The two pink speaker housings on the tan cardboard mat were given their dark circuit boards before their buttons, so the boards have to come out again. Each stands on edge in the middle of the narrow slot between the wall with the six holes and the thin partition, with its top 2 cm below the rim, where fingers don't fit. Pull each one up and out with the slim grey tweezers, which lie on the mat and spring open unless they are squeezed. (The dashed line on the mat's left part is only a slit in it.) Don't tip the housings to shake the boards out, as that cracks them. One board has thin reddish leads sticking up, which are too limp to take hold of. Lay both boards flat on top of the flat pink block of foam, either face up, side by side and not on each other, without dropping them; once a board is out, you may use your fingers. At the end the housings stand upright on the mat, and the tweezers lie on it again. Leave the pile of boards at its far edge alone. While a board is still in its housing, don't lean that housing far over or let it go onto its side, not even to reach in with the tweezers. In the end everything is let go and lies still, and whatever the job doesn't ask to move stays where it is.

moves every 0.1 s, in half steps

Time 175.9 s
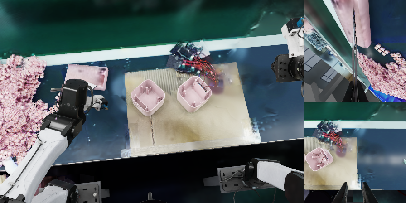C572 R585666331494588547599500512026 L427708330464563569470562428007

L456488543560488480494
L460480546564488478494
L465478541558490481494
L469480537556488483494
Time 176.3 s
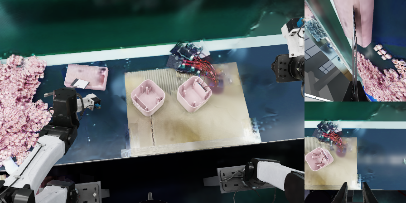C572 R585666331494588547599500512026 L419714331462554575479574436007

L477474539558490483494
L478478533556488483494
L479472527551490484494
L484468524547490486494
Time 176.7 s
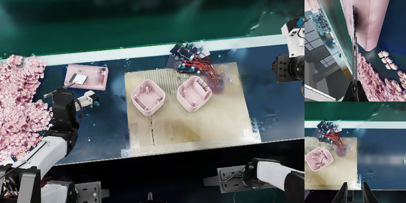C572 R585666331494588547599500512026 L417718334461546580487583446007

L484470520544490489494
L487470516542490489494
L487470514540488489494
L486468512540488491494
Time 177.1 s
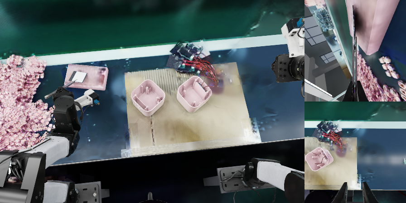C572 R585666331494588547599500512026 L416720335460540583492588453007

L484470509540486491494
L485468506536488492494
L487462504531492495494
L489458504527494496494
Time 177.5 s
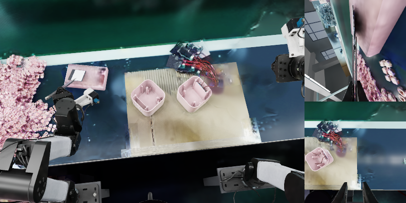C572 R585666331494588547599500512026 L416722336459536584496591459007

L491458505525494498494
L491462503523494498494
L491464503521496497494
L493468503519496497494
